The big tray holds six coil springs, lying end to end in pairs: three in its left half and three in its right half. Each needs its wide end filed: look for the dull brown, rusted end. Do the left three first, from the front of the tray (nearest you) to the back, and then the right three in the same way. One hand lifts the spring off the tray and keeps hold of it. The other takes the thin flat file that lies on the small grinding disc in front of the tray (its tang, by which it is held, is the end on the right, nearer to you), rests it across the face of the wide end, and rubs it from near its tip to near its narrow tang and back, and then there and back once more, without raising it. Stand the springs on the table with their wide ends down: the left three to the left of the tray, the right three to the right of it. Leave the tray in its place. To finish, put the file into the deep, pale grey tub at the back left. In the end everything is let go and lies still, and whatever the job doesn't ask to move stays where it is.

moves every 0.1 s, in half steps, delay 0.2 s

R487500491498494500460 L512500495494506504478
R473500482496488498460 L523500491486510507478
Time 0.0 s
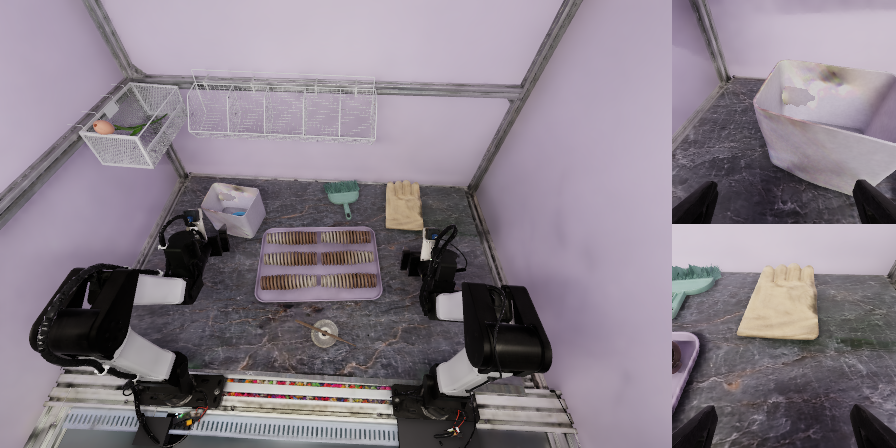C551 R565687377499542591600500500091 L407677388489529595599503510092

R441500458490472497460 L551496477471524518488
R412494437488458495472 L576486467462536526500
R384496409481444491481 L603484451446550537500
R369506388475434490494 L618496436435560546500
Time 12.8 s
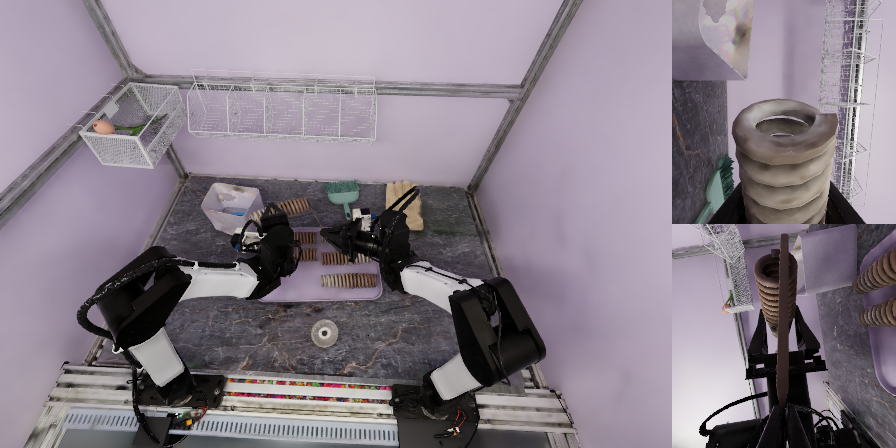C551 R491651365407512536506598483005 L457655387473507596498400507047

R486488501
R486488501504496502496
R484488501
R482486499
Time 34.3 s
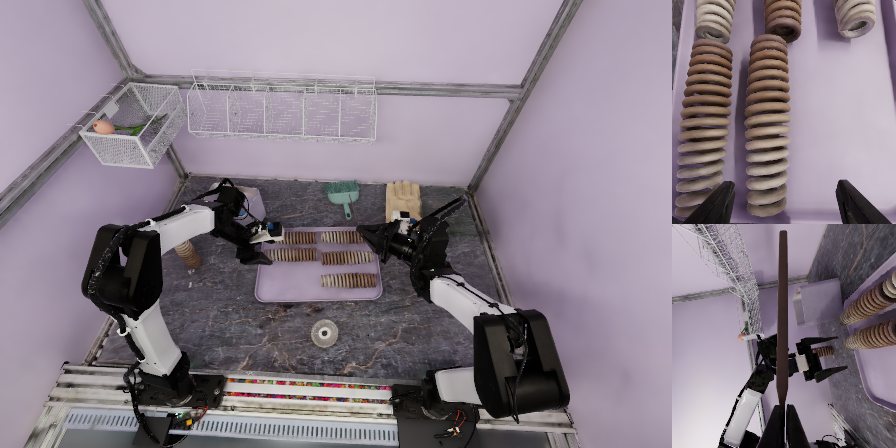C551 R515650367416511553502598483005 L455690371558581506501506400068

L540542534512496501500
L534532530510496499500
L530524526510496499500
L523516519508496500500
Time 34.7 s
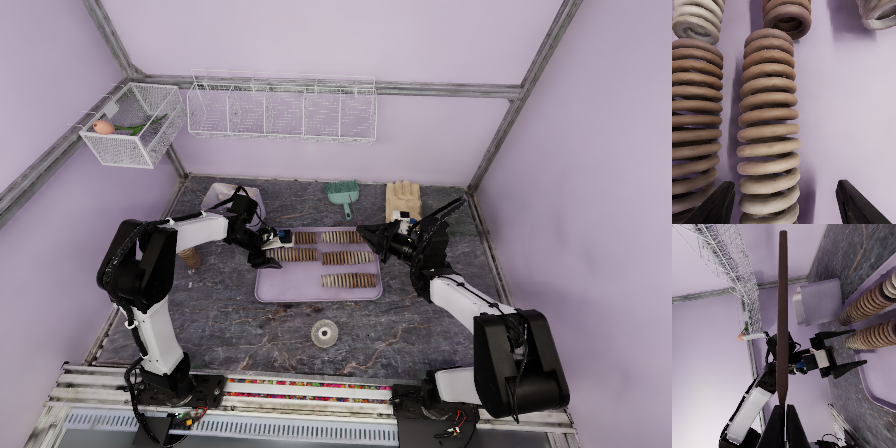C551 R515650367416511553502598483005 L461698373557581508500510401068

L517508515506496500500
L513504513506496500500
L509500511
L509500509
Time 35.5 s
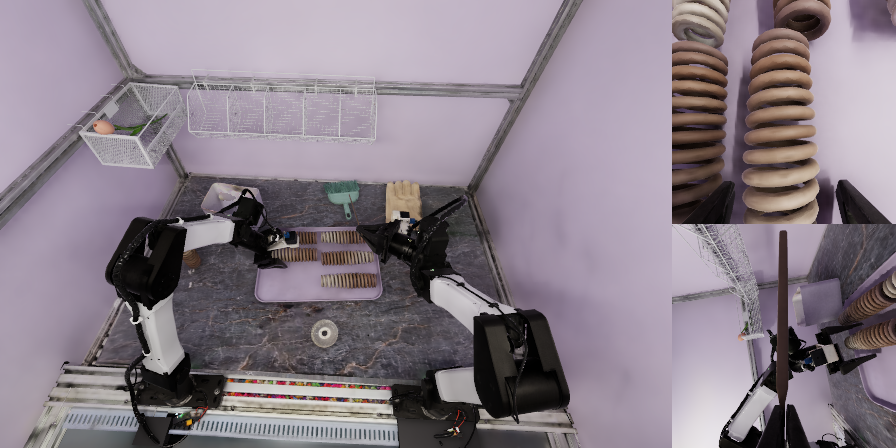C551 R515650367416511553502598483005 L464701375558581511501513401068

hold
hold
hold
hold
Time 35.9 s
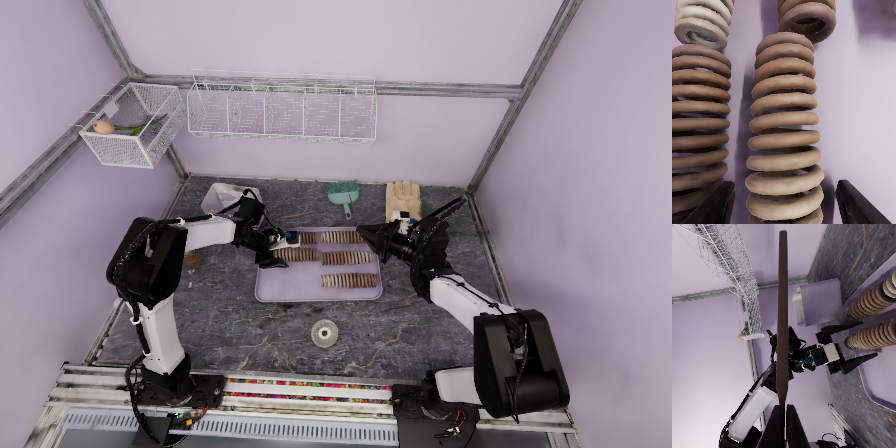C551 R515650367416511553502598483005 L464701376557581513502514401068

L500500500500500500460
L500500500500500500460
L500500500500500500460
L500500500500500500460
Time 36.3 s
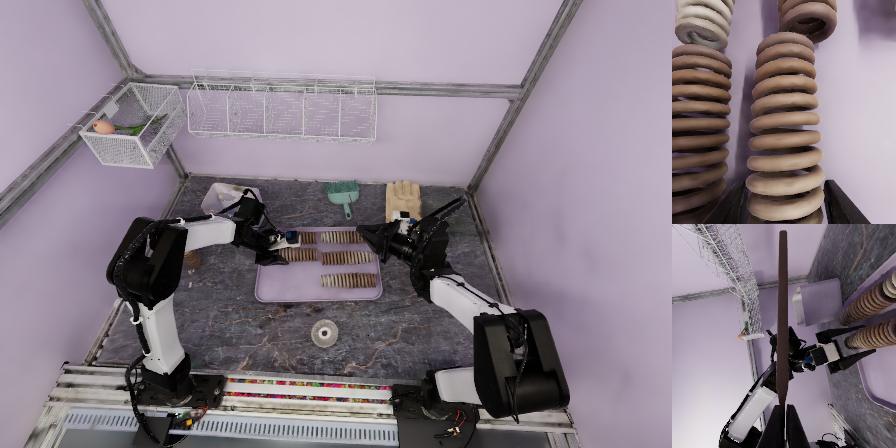C551 R515650367416511553502598483005 L464701376557581513502514401049

L500500500500502500460
L500500500500502500460
L500492500
L500482500
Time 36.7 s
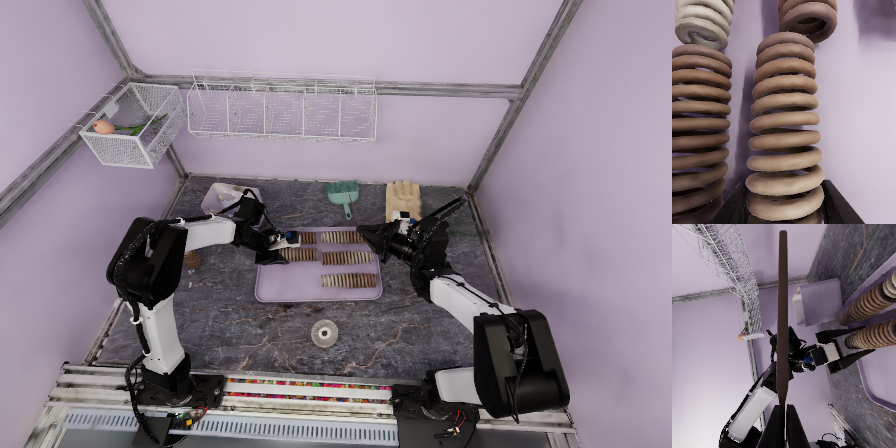C551 R515650367416511553502598483005 L464701376557581513502514401046

R492500499 L500460500
R482500499500496500496 L500438500
R466502498500492500496 L500410508502496500490
R452502497500488500496 L501382516508490500490
R450496499502488500496 L503370522512490497490
R450486503504488502496 L506348532520484493490
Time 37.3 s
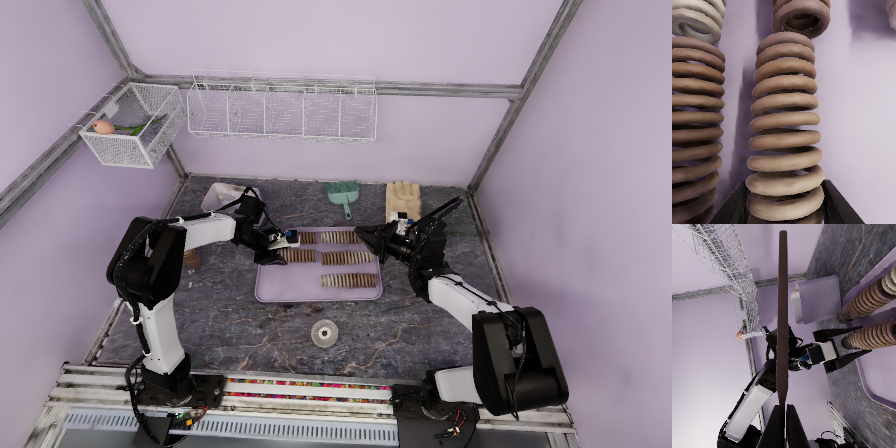C551 R512651367414512550502598481005 L463700375554584509503509400046

R450476507506490502496 L506334540525478490490
R462474508508494501496 L508358534523482489490
R462476506506492502496 L506356534523480489490
R470480508506496502496 L508374532521484489490
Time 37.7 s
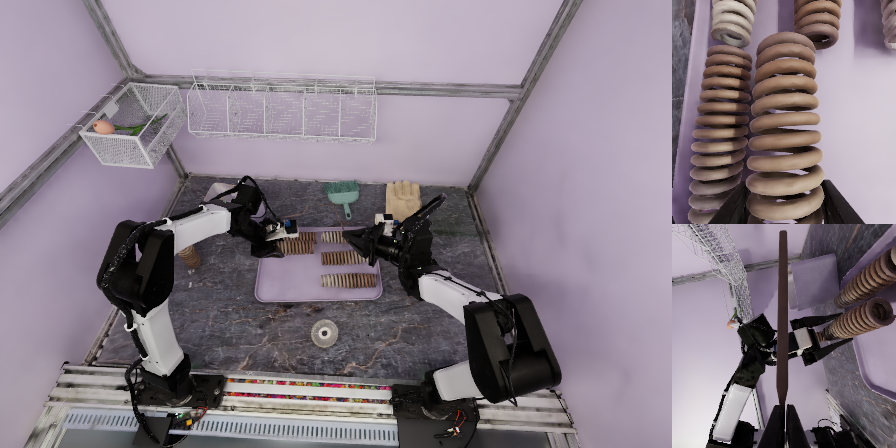C551 R505653365411513543504598480005 L461690376549586513511509401046

R468482506506494502496 L506368532523482489490
R472482504506496502496 L506362534527480488490
R474480506506496502496 L506358534529480488490
R478476507506498502496 L508360534531482486490
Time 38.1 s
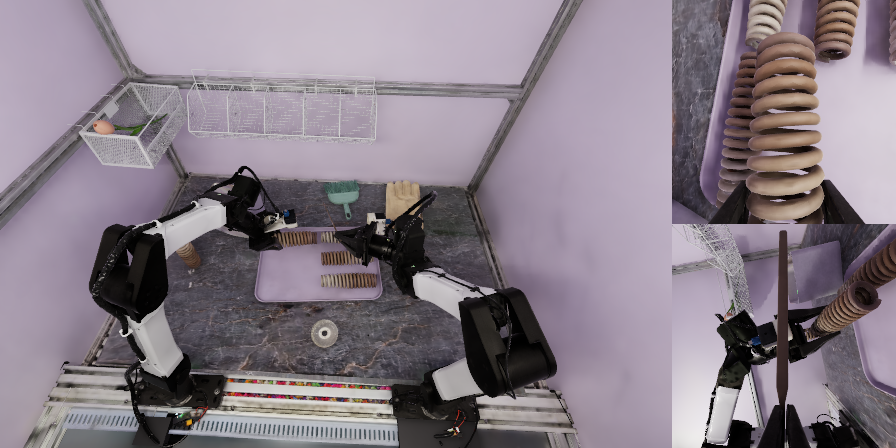C551 R500654364409513540505598480005 L460683378546587518519510402046

R480476507506498502496 L508368532529486486490
R482478507 L508380528527488486490
R487482509 L508386526527490486490
R489484509 L510386525529492486490
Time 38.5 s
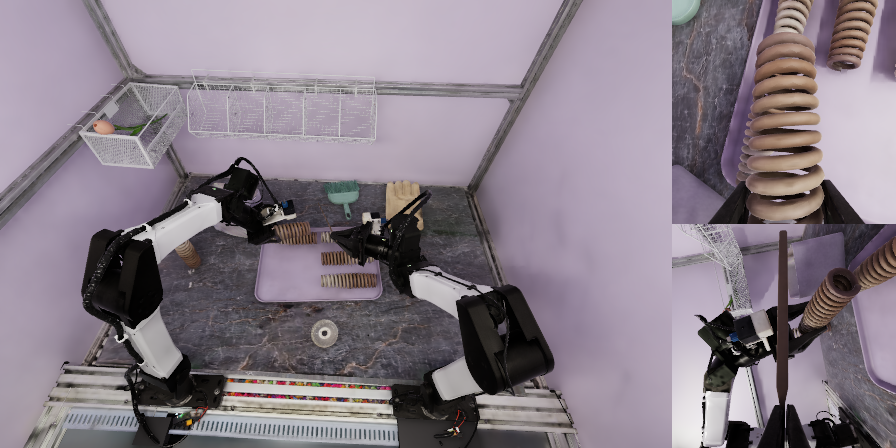C551 R498653364408512538505598481005 L459676380543587524527513405046

R489482509504500502496 L510382525529494486490
R488480507 L512378527531494486490
R486480507 L512376527533494484490
R488480507 L512382525533494484490
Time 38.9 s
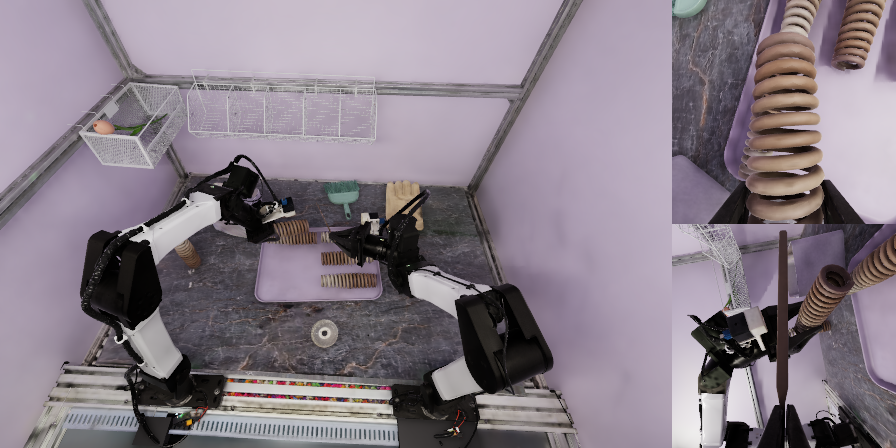C551 R497653364408513537506598480005 L459675380541588525531513406046

R491480509 L511390523531496484490
R493480510 L513396523529498486490
R493480510 L513400523529500486490
R495482508 L513400523529500486490
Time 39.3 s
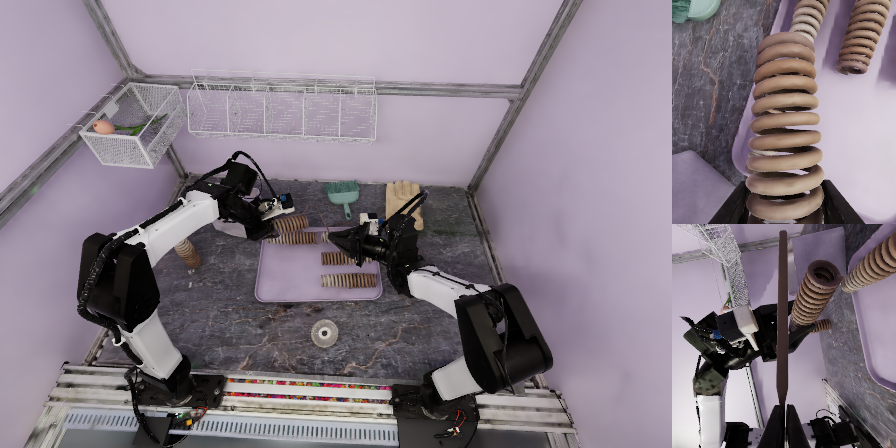C551 R496653364408513537506598480005 L458672381541587528534514407046

R496490504 L514400525529500484490
L513406523529500486490
L511426517523502489490
L509458513515502491490
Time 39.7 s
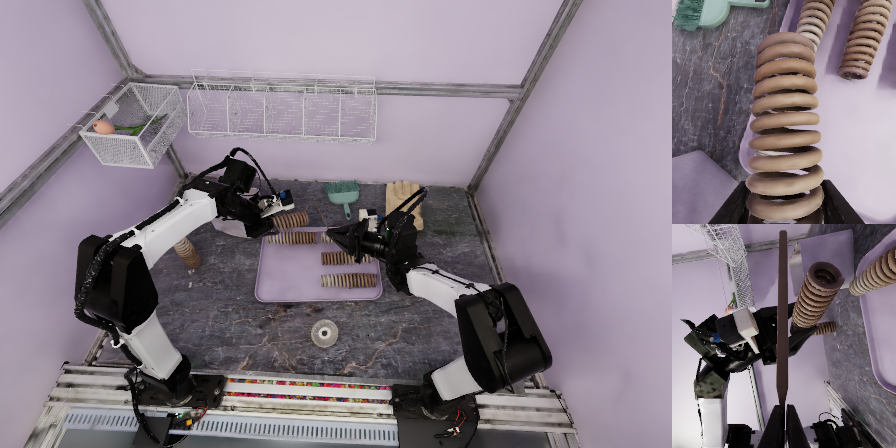C551 R495651365408511537505598482005 L459667382542585532535518408046

L509490509506502496490
L506510504
L502514502
L502514502
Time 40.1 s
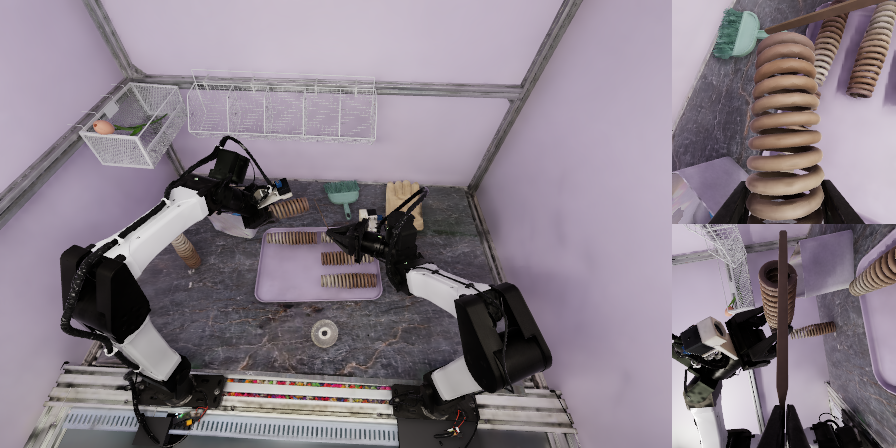C551 R495651365408511538505598482005 L460658384545580540535525410046

R492496499502496500496 L502514502
R486492495502494500496 L502514502
R480492493502492500496 L500514500
R479494491502492500496 L500514500
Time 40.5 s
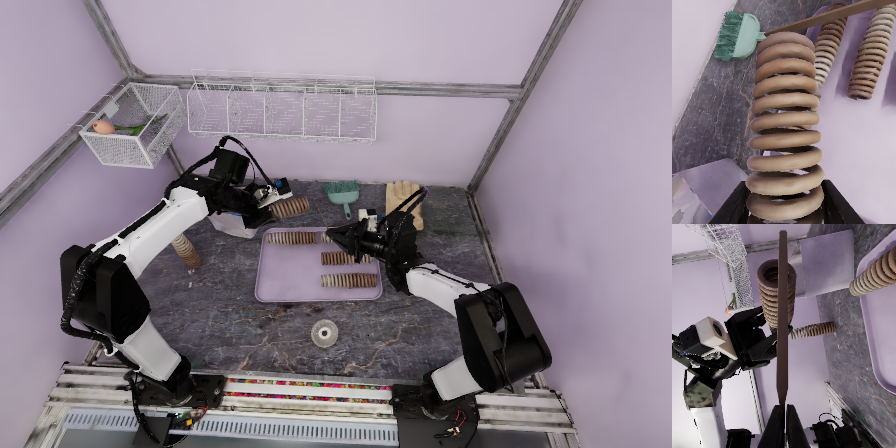C551 R495651365408511537505598483005 L460658384546579540535525410046

R486500493500494500496 L500514500
R490504495 L500512500
R494502494 L500508498
R494500494 L498504498
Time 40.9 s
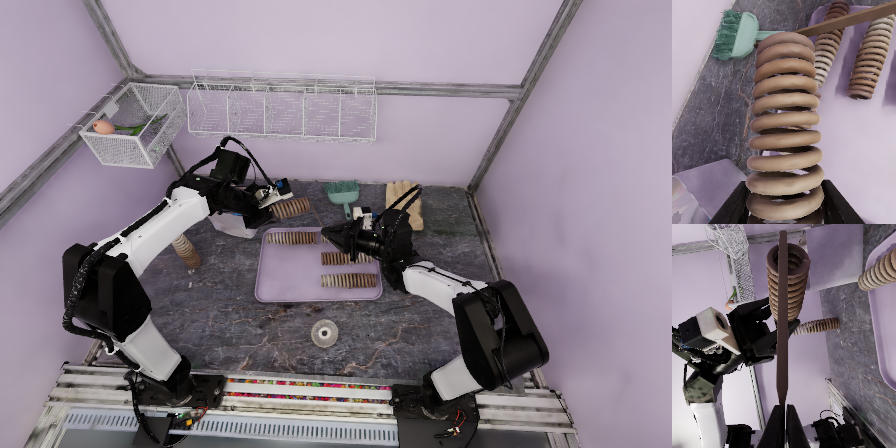C551 R492649364407510535505599484005 L460659384546580539535525410046

R494500494500496500496
R500500500500500500496
hold
hold
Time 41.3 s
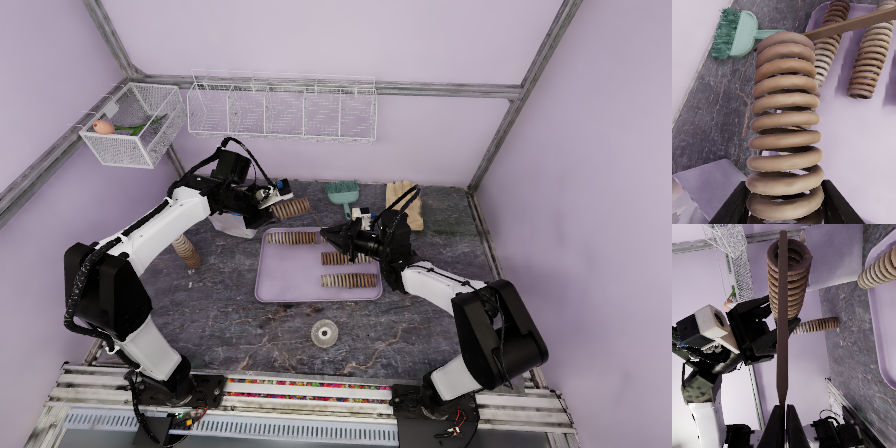C551 R491650364407511534505599484005 L460659384546580539535524410046

hold
hold
hold
R500504494
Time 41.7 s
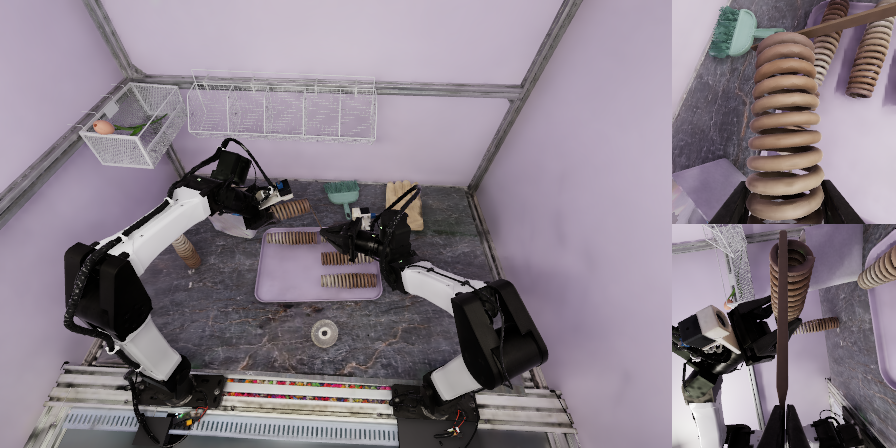C551 R491650364407510534505599484005 L460660384546580539535524409046

R499510490498498498496
R499510490
R497510490
R494512502
R491514515
R486516529
R480512539496498498496
R479508545
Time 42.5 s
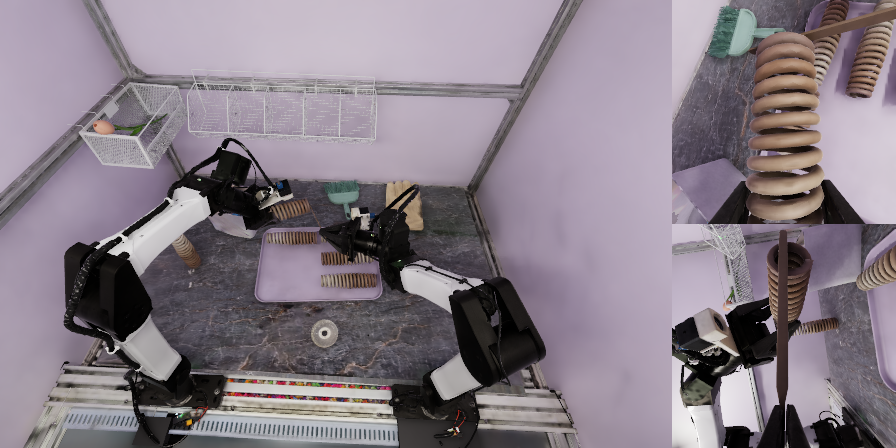C551 R490651365407511534505598483005 L460660384546580539535524409046

R477508548
R477512548
R477516548
R479514545
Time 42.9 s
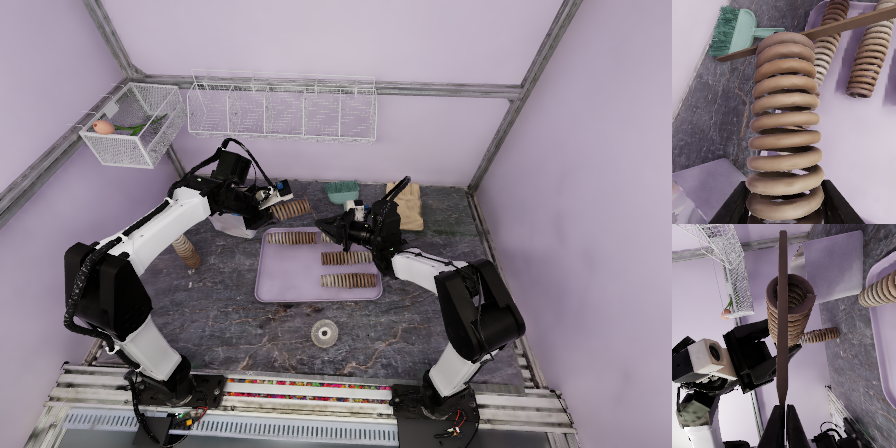C551 R487652374407512535506598483005 L460660384546580539535524409046

R479512541
R480512535500498500496
R482512531
R492510504
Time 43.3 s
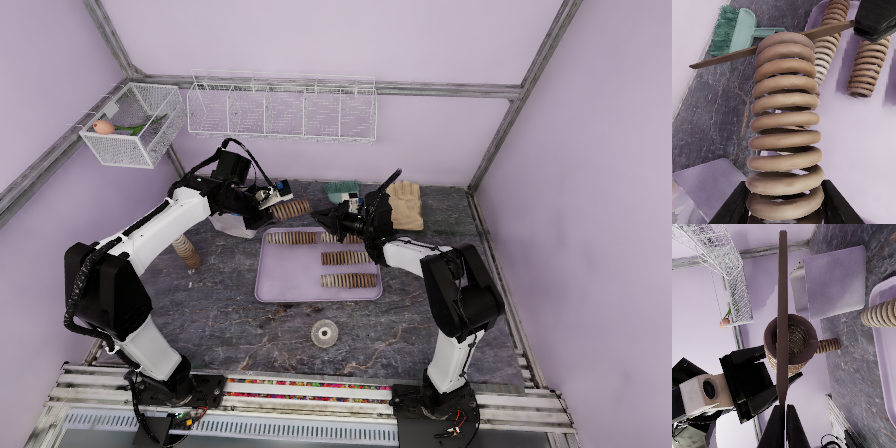C551 R484654383407512535506598483005 L460660384545580539535524409046

R501502482
R510498461
R515494445
R520482435
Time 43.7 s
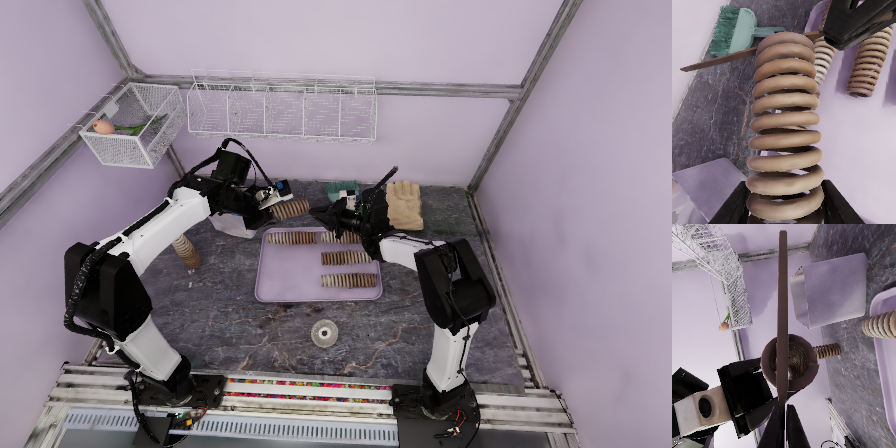C551 R483655385407512535506598482005 L460660384545580539535524409046

R522470431502496502496
R522470431
R522476431
R520486433
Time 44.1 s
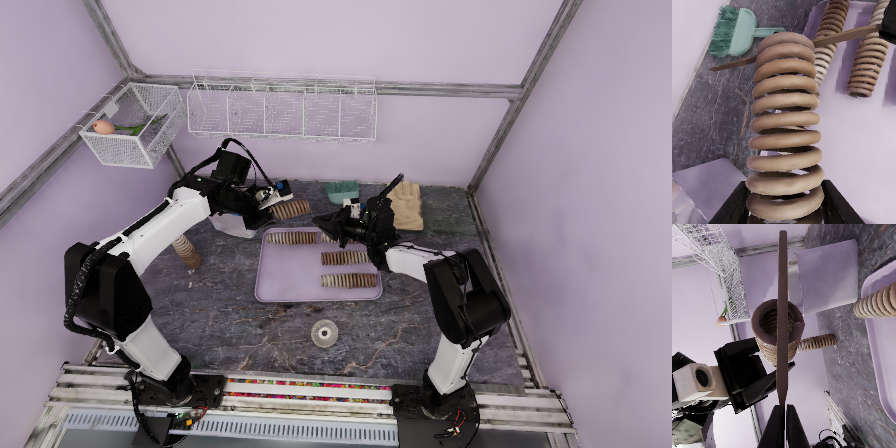C551 R486654377407513535506598481005 L460660384545580539535524409046

R520490433
R518494439
R516496443500496500496
R506502472
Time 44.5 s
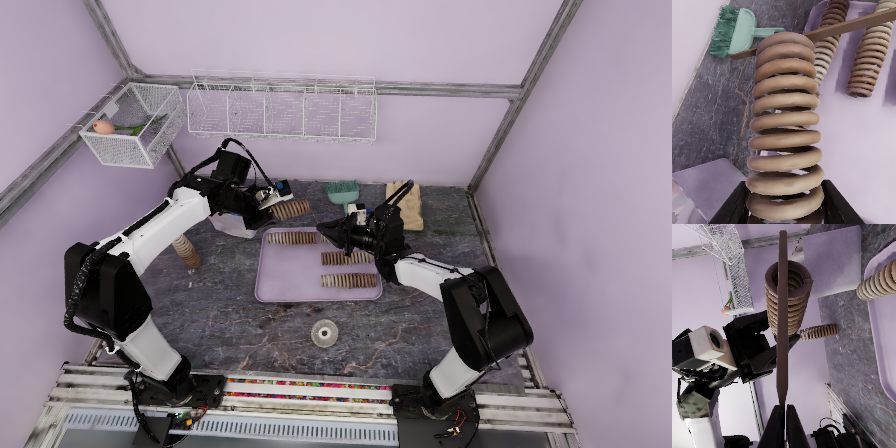C551 R489651368407511535506598483005 L460660384545580539535524409046

R498508496
R489512519
R482514533496498498496
R479512545
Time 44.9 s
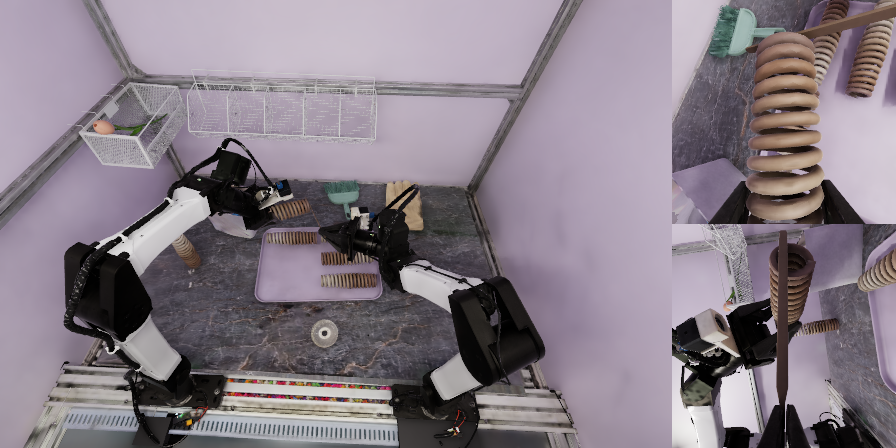C551 R490650366407511535505598484005 L460660384545580539535524409046

R479508547
R477510550
R479514549
R479516545
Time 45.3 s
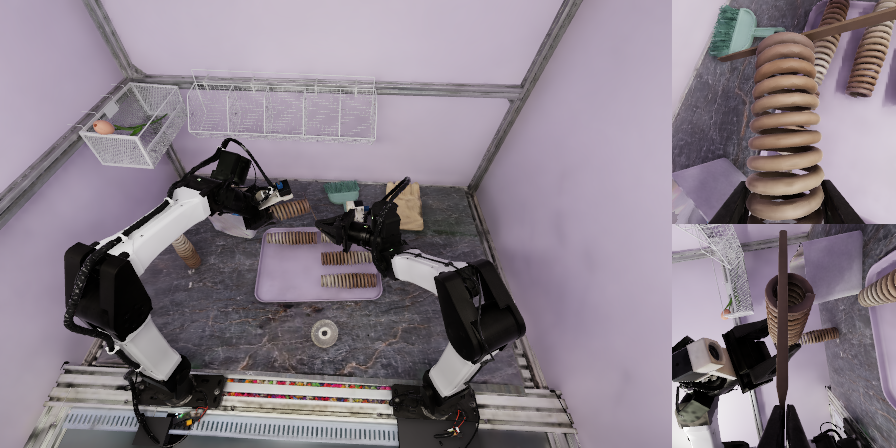C551 R487652374407512535506598483005 L460660384545580539535524409046

R479514543
R482512537
R484510533
R494508504
